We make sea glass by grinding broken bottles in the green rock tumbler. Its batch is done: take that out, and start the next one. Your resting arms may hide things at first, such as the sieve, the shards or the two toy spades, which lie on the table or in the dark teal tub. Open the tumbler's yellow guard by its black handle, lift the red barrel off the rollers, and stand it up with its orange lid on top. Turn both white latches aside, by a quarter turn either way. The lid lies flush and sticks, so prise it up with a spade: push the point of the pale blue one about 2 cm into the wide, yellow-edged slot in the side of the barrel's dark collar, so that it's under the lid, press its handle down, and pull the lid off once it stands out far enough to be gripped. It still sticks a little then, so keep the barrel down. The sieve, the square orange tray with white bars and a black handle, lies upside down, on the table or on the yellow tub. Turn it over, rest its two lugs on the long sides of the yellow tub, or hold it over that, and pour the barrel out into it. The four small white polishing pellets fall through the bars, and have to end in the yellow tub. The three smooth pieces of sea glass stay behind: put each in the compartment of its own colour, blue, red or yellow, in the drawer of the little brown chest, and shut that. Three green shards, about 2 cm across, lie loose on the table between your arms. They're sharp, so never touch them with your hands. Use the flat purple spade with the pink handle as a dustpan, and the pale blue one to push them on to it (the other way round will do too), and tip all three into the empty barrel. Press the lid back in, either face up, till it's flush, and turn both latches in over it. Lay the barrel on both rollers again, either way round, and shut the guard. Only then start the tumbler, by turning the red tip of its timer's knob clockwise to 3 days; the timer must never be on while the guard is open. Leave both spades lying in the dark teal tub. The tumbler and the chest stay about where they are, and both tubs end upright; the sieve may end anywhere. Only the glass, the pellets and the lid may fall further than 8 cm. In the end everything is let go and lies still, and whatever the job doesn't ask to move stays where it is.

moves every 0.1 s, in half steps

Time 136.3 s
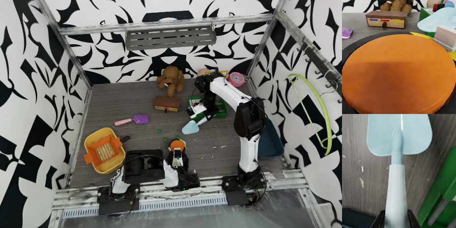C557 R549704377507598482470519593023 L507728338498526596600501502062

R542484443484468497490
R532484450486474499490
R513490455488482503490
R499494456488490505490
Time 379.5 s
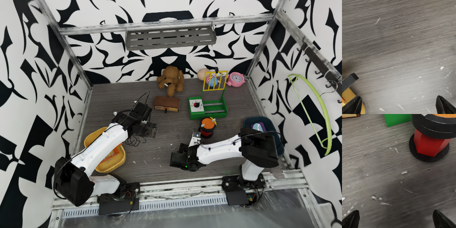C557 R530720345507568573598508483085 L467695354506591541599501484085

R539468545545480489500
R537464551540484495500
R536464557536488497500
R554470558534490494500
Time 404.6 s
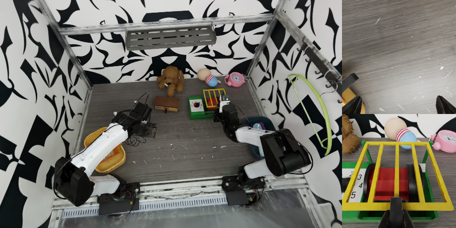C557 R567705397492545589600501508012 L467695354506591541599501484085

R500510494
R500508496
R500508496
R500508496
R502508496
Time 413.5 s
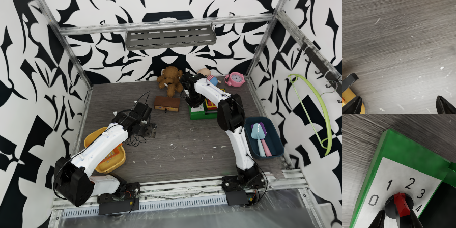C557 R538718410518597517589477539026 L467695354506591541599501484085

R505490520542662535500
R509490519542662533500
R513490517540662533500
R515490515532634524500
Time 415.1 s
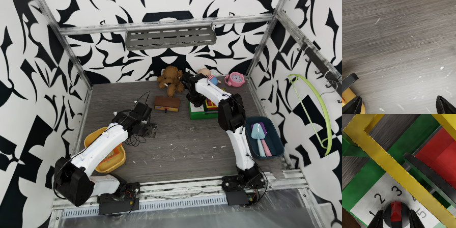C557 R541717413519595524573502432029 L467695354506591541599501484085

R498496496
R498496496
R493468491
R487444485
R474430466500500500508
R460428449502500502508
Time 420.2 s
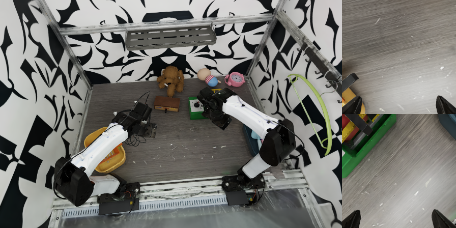C557 R559695367518595524574502433082 L467695354506591541599501484085

hold
hold
hold
hold
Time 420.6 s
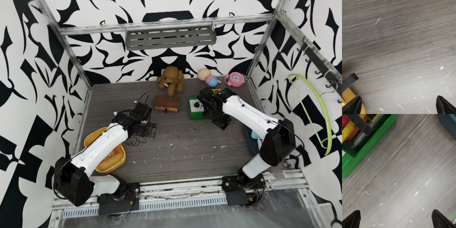C557 R559695367518595524574502433082 L467695354506591541599501484085

hold
hold
hold
hold
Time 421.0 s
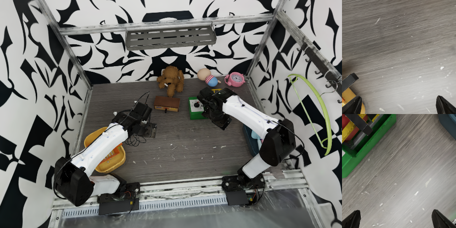C557 R559695367518595524574502433082 L467695354506591541599501484085

done
